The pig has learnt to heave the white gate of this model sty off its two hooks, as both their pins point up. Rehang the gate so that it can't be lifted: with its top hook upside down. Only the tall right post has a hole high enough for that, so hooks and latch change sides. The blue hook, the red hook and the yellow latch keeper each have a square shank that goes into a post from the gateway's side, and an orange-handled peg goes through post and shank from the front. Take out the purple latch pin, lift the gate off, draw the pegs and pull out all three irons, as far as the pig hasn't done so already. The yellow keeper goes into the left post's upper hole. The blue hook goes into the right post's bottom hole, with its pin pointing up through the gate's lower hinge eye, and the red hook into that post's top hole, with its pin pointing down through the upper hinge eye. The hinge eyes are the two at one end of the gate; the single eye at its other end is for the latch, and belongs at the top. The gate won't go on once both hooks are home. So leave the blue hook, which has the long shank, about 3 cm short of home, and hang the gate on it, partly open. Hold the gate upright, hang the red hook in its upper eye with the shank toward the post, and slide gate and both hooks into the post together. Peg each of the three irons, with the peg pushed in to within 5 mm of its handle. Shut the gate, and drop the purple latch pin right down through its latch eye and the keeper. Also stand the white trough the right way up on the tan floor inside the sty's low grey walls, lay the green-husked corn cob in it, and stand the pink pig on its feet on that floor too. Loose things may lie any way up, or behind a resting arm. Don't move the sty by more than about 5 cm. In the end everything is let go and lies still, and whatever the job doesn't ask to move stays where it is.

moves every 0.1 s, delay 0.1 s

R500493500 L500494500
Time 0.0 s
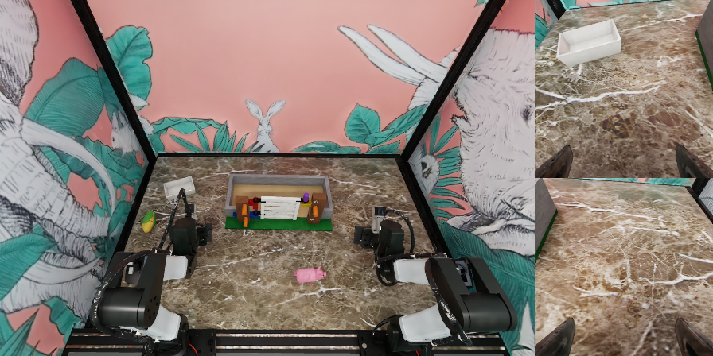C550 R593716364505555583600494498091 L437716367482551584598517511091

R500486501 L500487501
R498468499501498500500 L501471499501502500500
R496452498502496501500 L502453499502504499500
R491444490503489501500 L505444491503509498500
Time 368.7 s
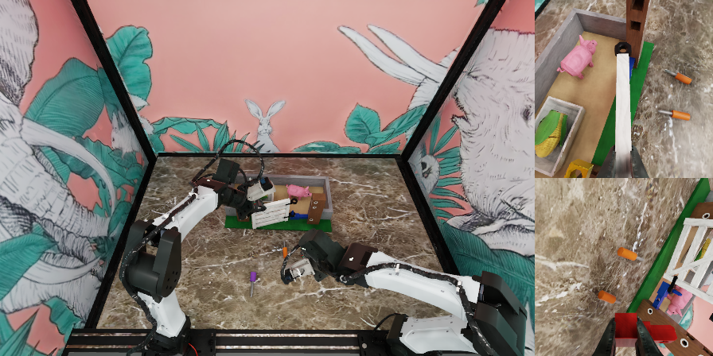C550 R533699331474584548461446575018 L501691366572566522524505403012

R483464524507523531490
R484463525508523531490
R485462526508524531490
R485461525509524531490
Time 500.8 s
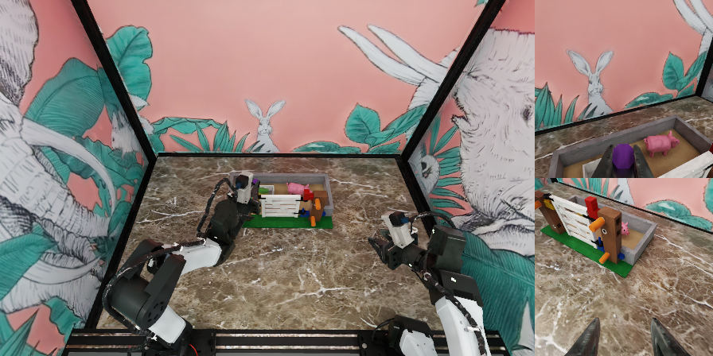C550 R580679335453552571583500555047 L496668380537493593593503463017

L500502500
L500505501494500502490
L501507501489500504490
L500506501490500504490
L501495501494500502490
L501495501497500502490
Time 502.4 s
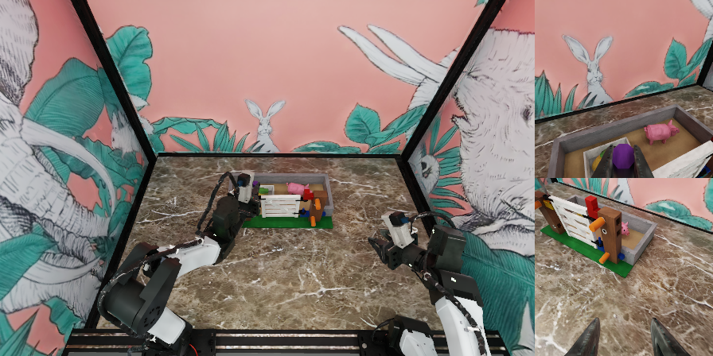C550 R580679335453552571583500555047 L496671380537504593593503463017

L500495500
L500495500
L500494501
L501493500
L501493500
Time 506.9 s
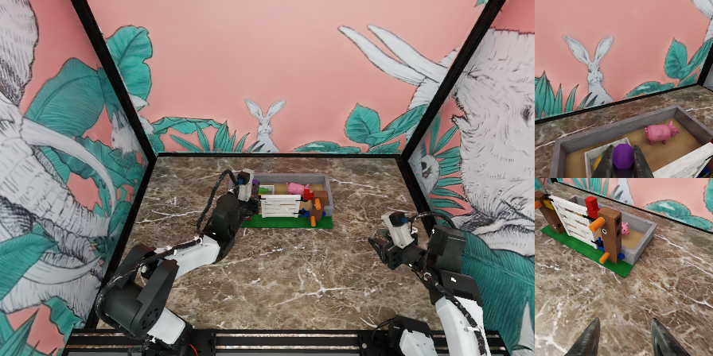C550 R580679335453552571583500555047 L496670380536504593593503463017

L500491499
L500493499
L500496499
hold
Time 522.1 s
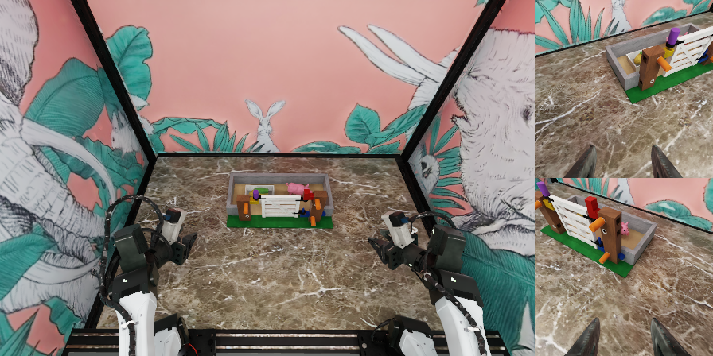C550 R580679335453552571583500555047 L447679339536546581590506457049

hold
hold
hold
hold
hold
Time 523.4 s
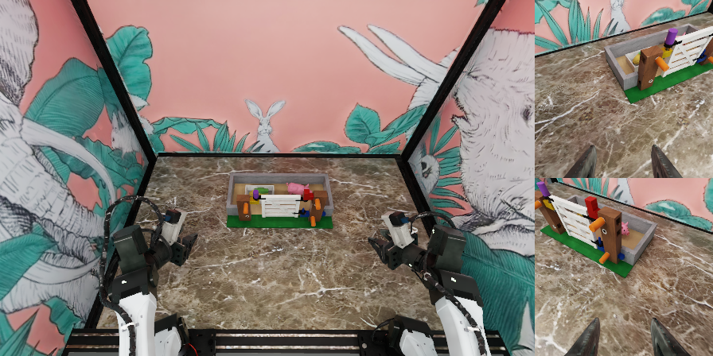C550 R580679335453552571583500555047 L447679339536546581590506457049

done
